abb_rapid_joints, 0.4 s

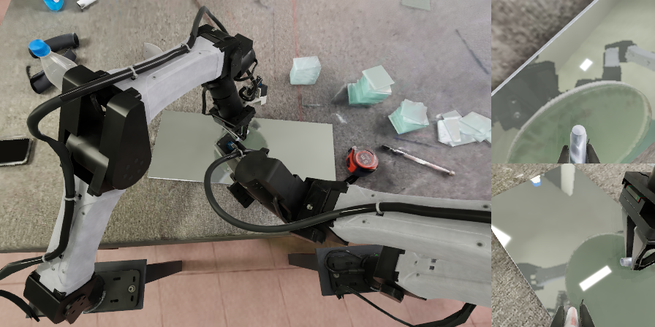R joints 58 87 33 10 15 7, 234 -6 75, 59 47 -66, 67 -74 8, 10. L joints -36 146 125 -75 23 10, 343 -28 26, -28 -26 -92, -65 -66 38, 12. Camera 57 -6 571, 35 -5 -93, -6 -100 3
T_ROB_R: MoveAbsJ [57.7,86.9,33.2,10.4,15.2,7.4], vmax, fine, tool0;
T_ROB_R: g_MoveTo 10.4;
T_ROB_L: MoveAbsJ [-36.1,145.6,125.2,-74.6,22.7,9.9], vmax, fine, tool0;
T_ROB_L: g_MoveTo 11.7;

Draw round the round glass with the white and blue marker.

T_ROB_R: MoveAbsJ [61.8,95.3,39.5,10.7,23.2,8.5], vmax, fine, tool0;
T_ROB_R: g_MoveTo 0.0;
T_ROB_L: MoveAbsJ [-36.2,148.3,124.1,-74.6,20.5,9.8], vmax, fine, tool0;
T_ROB_L: g_MoveTo 0.0;
